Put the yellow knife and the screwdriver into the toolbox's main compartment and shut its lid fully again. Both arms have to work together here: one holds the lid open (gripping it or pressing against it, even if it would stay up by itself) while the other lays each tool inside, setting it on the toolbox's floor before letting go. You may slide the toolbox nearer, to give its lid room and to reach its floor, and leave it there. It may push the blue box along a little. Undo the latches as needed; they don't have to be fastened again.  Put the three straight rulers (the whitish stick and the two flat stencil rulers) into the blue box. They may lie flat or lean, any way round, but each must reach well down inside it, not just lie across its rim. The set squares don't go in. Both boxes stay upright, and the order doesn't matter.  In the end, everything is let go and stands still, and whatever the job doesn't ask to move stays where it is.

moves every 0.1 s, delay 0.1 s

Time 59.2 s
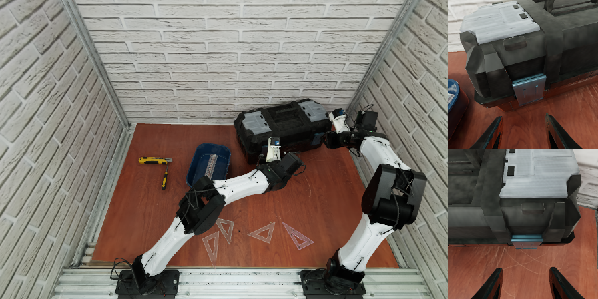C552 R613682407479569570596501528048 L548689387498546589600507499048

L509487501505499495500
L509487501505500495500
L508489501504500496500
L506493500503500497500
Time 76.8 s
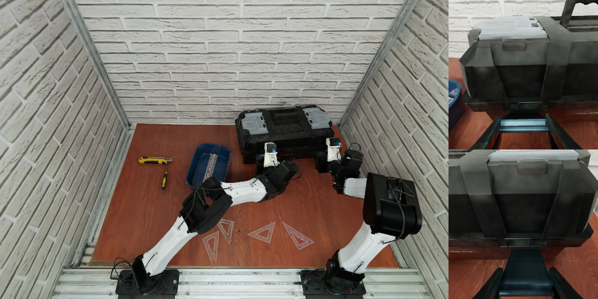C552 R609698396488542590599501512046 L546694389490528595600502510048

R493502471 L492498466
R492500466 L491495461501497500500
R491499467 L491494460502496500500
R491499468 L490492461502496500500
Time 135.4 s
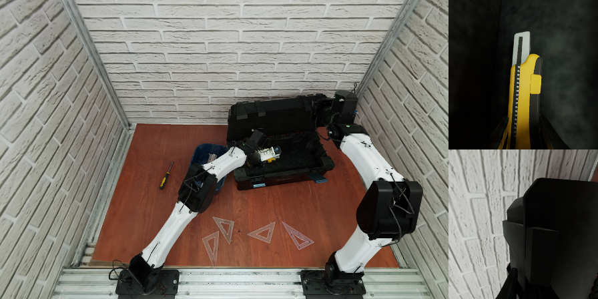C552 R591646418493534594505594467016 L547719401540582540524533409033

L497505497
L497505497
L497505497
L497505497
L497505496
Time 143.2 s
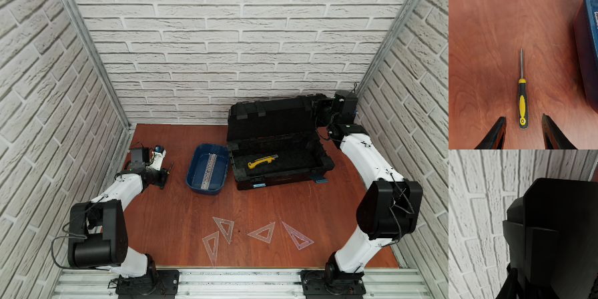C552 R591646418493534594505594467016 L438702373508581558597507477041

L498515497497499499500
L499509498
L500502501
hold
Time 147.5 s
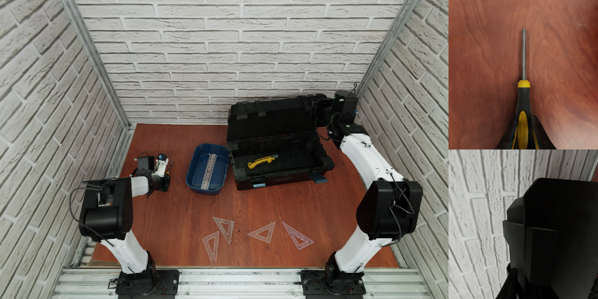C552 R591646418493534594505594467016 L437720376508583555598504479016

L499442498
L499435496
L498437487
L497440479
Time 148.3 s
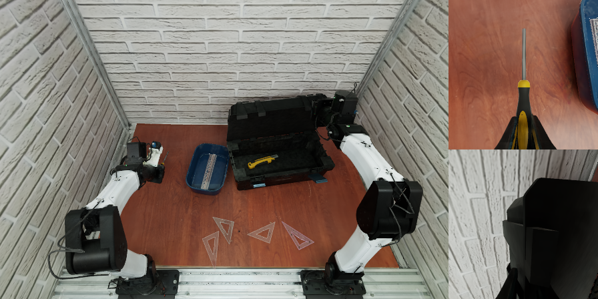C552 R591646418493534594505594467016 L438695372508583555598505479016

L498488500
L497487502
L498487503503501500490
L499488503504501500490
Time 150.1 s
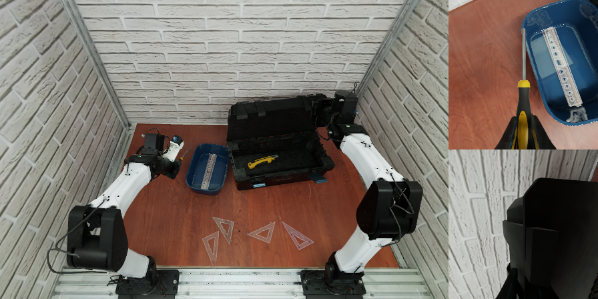C552 R591646418493534594505594467016 L458688375520582553589508454016

L545506503496517503490
L543506502496517503490
L544507502496517503490
L545507501496517503490
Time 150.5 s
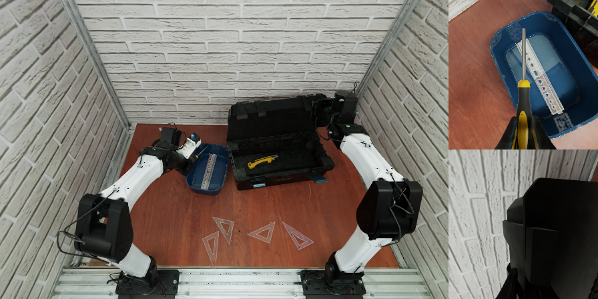C552 R591646418493534594505594467016 L472686377527583549579510439016

L546507501496517503490
L532509499496512502490
L532509499496511502490
L535509499496512502490
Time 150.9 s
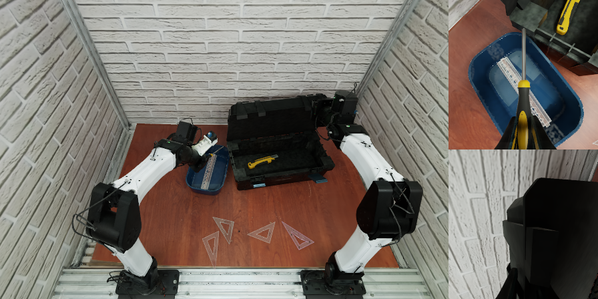C552 R591646418493534594505594467016 L485684378534583544568511428016

L544508502496515501490
L535510499496512501490
L533511498496511501490
L535511498496511501490
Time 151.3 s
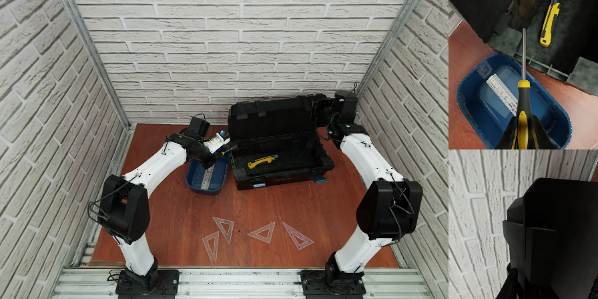C552 R591646418493534594505594467016 L496683380539583540559511420016

L545508501497514500490
L536510499497511500490
L535511498496511500490
L536512498496512501490
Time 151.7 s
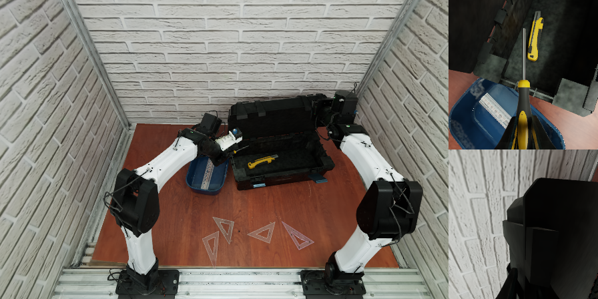C552 R591646418493534594505594467016 L507681381544582536550511414016

L544510501497514500490
L535513497496511500490
L535514495496511501490
L536513496495512501490
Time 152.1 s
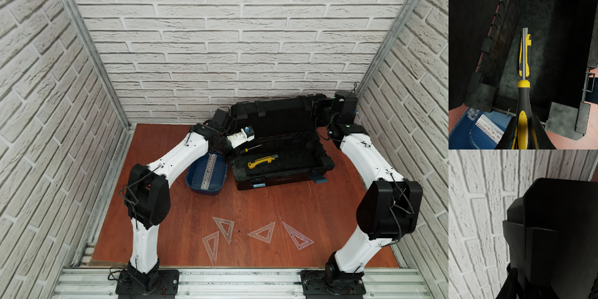C552 R591646418493534594505594467016 L518680383549581531540511409016

L545511500497514500490
L549515498496515500490
L548521495495516501490
L537524494494512502490
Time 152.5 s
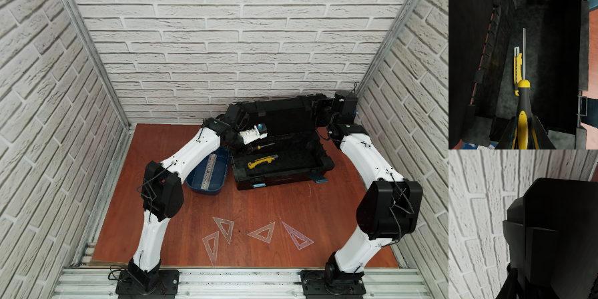C552 R591646418493534594505594467016 L532677386555579527529513405016

L526536493494509503490
L519546493494506503490
L517552496494504503490
L518558499495502502490
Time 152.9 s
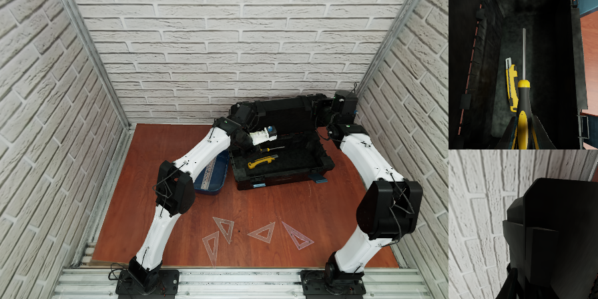C552 R591646418493534594505594467016 L539681386557580522521512403016

L520564500496502502490
L521567500496501502490
L519555501497501501490
L518555502
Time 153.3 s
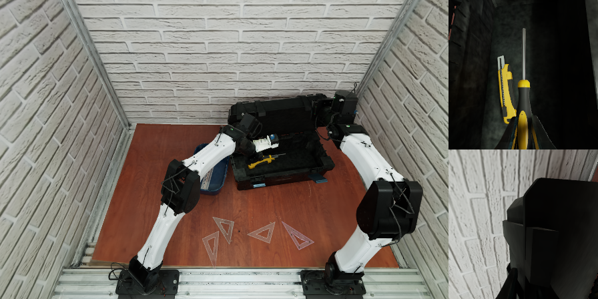C552 R591646418493534594505594467016 L544694387556581519519510402016

L516554502
L515552501
L514553499497500502490
L512550497496500502490
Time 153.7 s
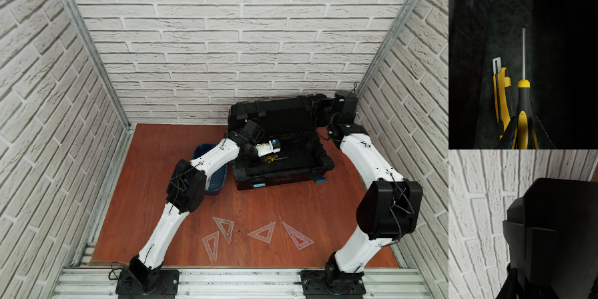C552 R591646418493534594505594467016 L547703389557580519518511402016

L511545497497499502490
L509538497497499502490
L508533498497499501490
L507532497497499502490
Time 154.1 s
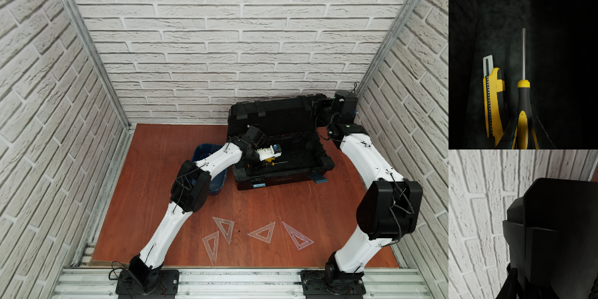C552 R591646418493534594505594467016 L549710389557580518518510402016

L507531498498499502490
L508530498
L508527498
L508527499
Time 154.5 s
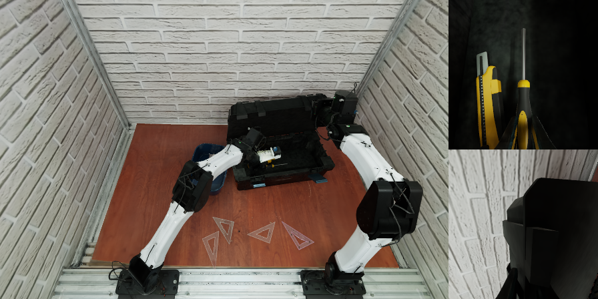C552 R591646418493534594505594467016 L550714389556581518518509402016

L507525498
L506523498
L505521497
L505520497
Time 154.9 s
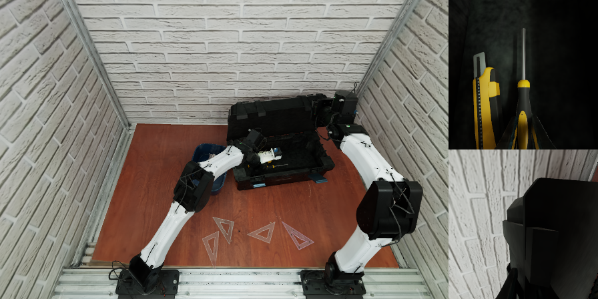C552 R591646418493534594505594467016 L551716390556581518518510402016

L505520497
L505520497
L503518497
L501513497
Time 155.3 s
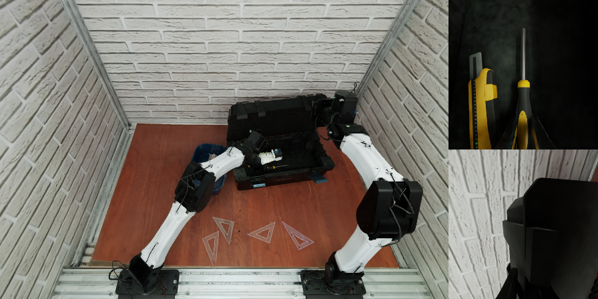C552 R591646418493534594505594467016 L552718389556581518518509402016

L500506499
L499506499
L498505498
L498505498
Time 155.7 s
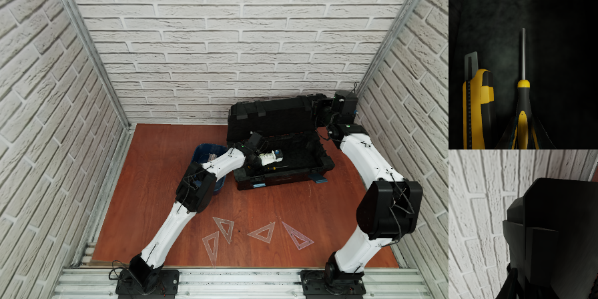C552 R591646418493534594505594467016 L552719390556581518519509402016

L498505498
L498505498
L498505498
L498505498
L498505498
L498505498
L498505498499500501514
L498505498499500501513
L498505498499500501511
L498503498
L498502498
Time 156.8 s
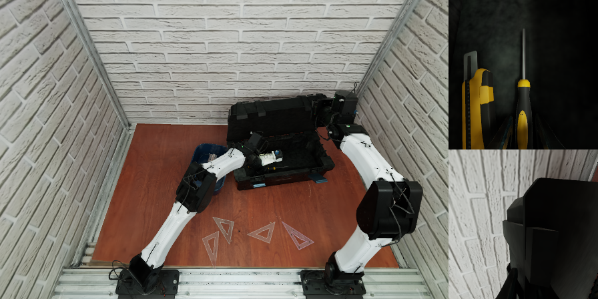C552 R591646418493534594505594467016 L552720390556581519519509402027

L499503498
L498503498
L498502498
L496491497
L494480496499500500500
L491466495500500499500
L488452494
L487438495502500498500
L492439500504500496500
L495426504507500494500
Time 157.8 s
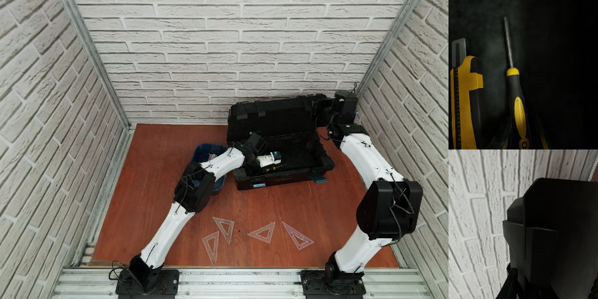C552 R591646418493534594505594467016 L549718385552584514518505402027

L496417506508500492500
L497425507508500492500
L496418508509500491500
L499426511510500491500
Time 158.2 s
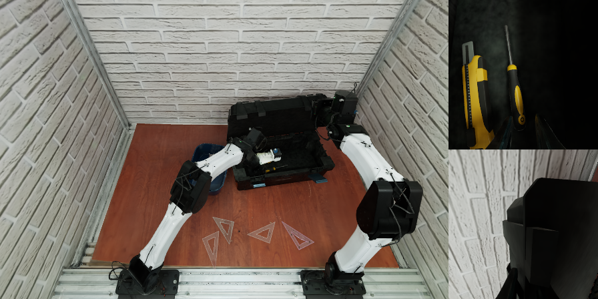C552 R591646418493534594505594467016 L547711383552585513518504402027

L500433511510500491500
L499424510510501491500
L499429510510501491500
L497417509510501490500
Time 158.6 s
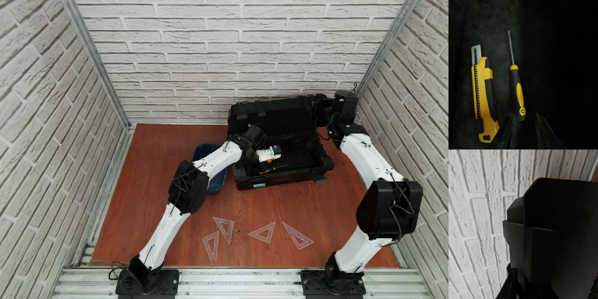C552 R591646418493534594505594467016 L546706383552584513518504402027

L498424509510500490500
L496416507510500490500
L497424506510501490500
L499431507510501491500
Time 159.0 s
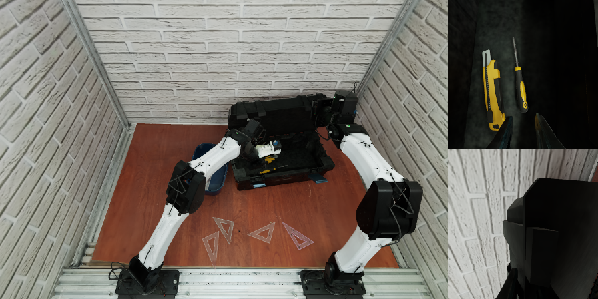C552 R591646418493534594505594467016 L545698384552584515519505402027

L494427500510498489500
L490420494511495488500
L491424495511495488500
L498428504512496488500
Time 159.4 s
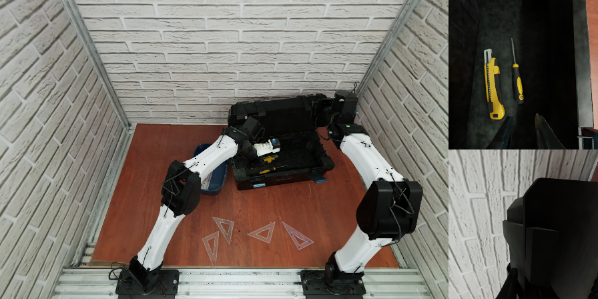C552 R591646418493534594505594467016 L542692380553584515520505402027

L503439511512497488500
L497449501510493489500
L491447491510489488500
L485440482512484485500
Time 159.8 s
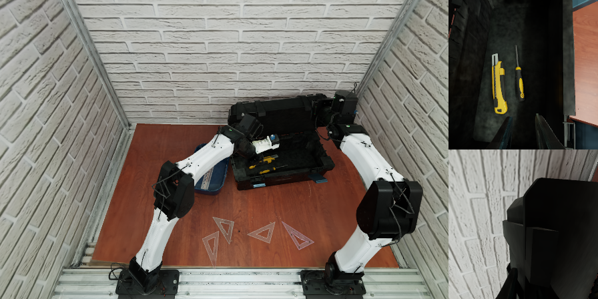C552 R591646418493534594505594467016 L540688379554582519525506403027

L490426481516482481500
L499426493517486481500
L500426495517484480500
L496432493516481481500
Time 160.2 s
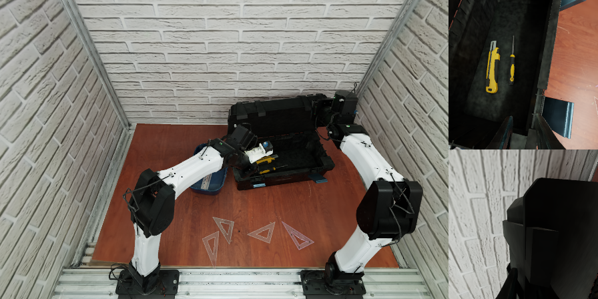C552 R591646418493534594505594467016 L534682369555578529538508408027

L493444492513484484500
R500500497502500501500 L495435490513482482500
R501501494504500501500 L495427491515479479500
R502503486509500502500 L493422489514476477500
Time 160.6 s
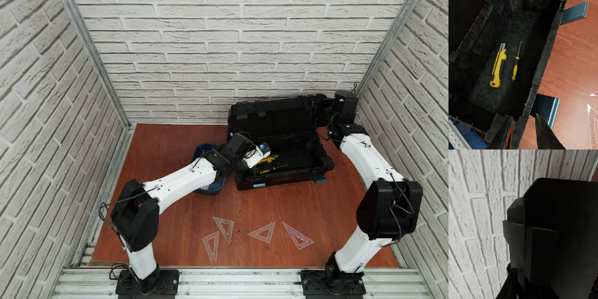C552 R591646418493533594505594468016 L531677362554573542552510415027

R502503487507500501500 L496428495512481480500
R502504482508500502500 L497423501512480478500
R503504480509500502500 L497423503511479477500
R503508474511500502500 L497418499511477476500
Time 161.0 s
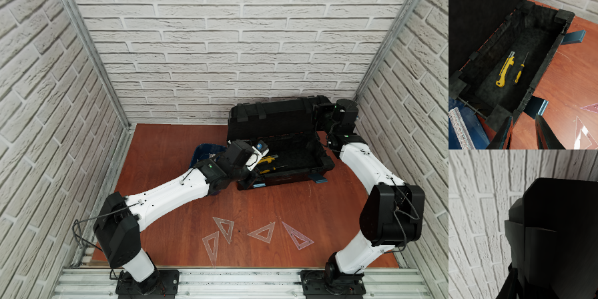C552 R592646414492523597504597478016 L530667357553565554566508425027

R502505481508500502500 L498424500510482478500
R501502488504500501500 L497432504510487481500
R502504485506499501500 L495441509509491484500
R503509478510499502500 L495446508509494486500
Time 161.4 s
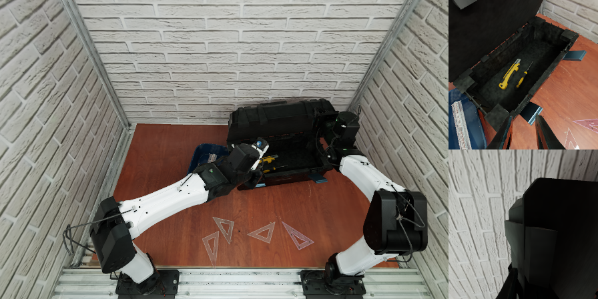C552 R593647409493513599502599487016 L531661355550560563576504435027

R504513471514499503500 L496446506509496487500
R504513470516499503500 L497446506509497487500
R502509478511499502500 L498451505509498488500
R502509481510499502500 L499465503507499491500
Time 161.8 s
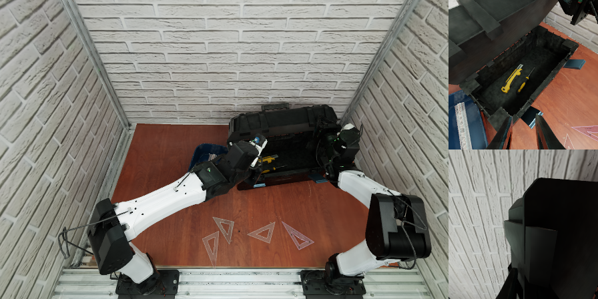C552 R594651402493497600500600503016 L531654356551554566578502438027

R502508483509499502500 L500485502503499496500
R502510482510499502500 L501502502
R501507487508499501500 L501509501
R500506490507499501500 L501509501
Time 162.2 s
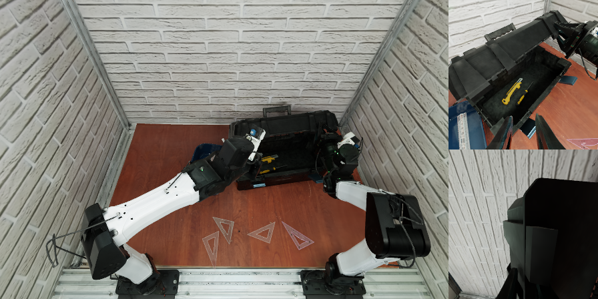C552 R595654397493487599498599512016 L530645356554546570579499439027

R500505491506499501500 L501509501
R500505491506499501500 L501509501
R500505491506499501500 L501508501
R500505491506499501500 L500506500
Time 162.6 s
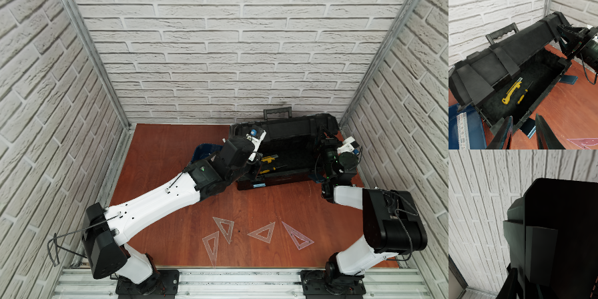C552 R595656394493481598497598519016 L531646357554547570579499439027

R500505491506499501500 L499503499
R500504493505499501500 L499502499
R500501495503499500500
R499500497
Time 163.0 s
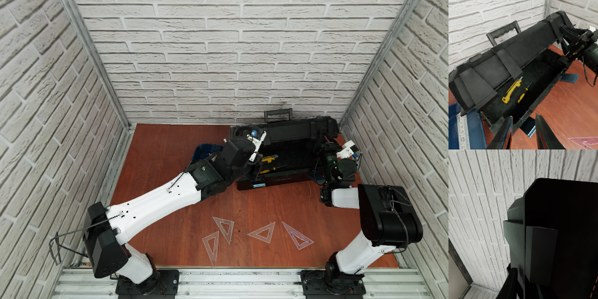C552 R595658392493476597496597524016 L531647357554548569579500439027

hold
hold
hold
hold
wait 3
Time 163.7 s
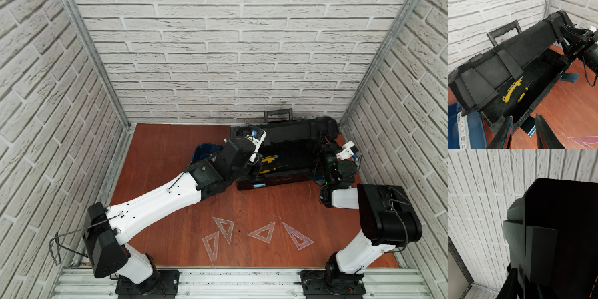C552 R596658392493476597496597524016 L531647357553549569579500439027

R499498500
R499498500
R499498500
R499498500
R499498500501499500524 L500500500500500500495
R499498500501499500524 L500500500500500500495
R501495500502500500515
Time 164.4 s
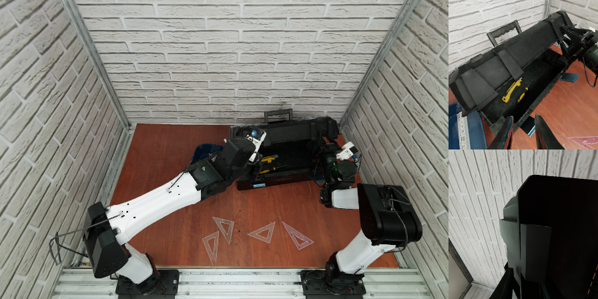C552 R595660392492478597495597522032 L531647357553549569579500439024

R503488500505502499500
R503487500505502499500
R503487500505502499500
R503488500505502499500
R502488500504502499500
R502491492504502499500 L503500511
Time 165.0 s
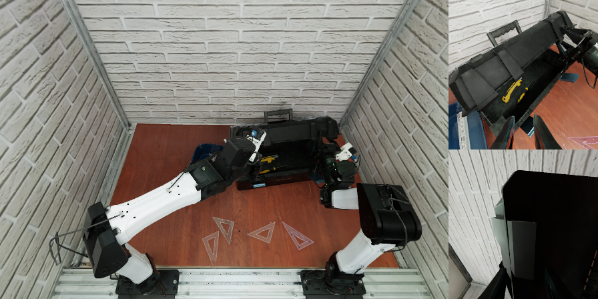C552 R594661391491478597495598521039 L531647357553549569579500439023

R503496484503501499500 L505500522
R504500474 L509500535
R504504466501501499500 L513499541
R502502463 L515498542501503500500
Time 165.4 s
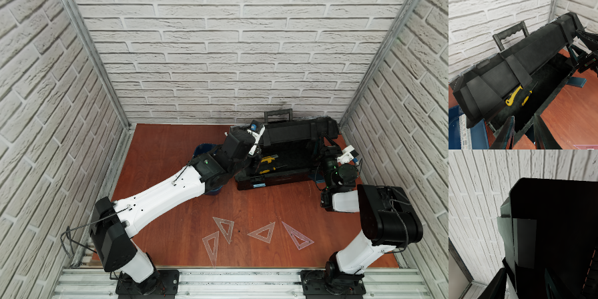C552 R596662388492478597495597522039 L531648365551549570581499441023

R500497473 L512496527501504500500
R499496478500500500500 L512497526501504500500
R499496481497500500500 L513497529501504500500
R500500479494501500500 L516497539501503500500
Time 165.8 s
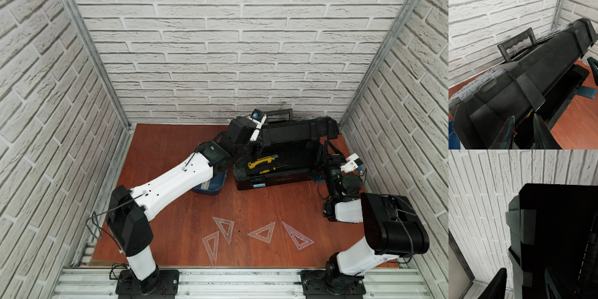C552 R597661380494476597496597523039 L534648376552549570581499441023

R500505485493501500500 L511502529
R501514489489501500500 L507508527500503502500
R502519490486502500500 L506510528500504502500
R502519488485502500500 L508508537501504501500
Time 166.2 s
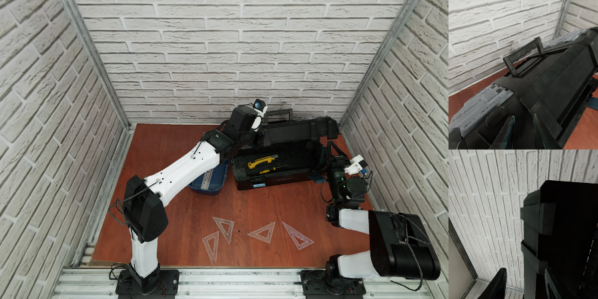C552 R597657375494477597496597522039 L536648387552549570581499441023

R503517485483503500500 L504516538498503503500
R505520483480504501500 L502525531495504505500
R506523480475506501500 L505527503491507508500
R507526479472506500500 L508529479488508510500
